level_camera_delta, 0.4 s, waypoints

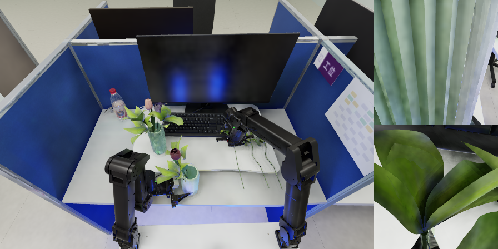R 211 758 500, -1 99 16, 100 -1 8, 2. L -8 800 318, 98 14 17, 17 -1 -99, 72. Camera 854, -1 77 64, 100 2 0

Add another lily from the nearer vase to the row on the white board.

R499517498499500500498 L499502502499498501493
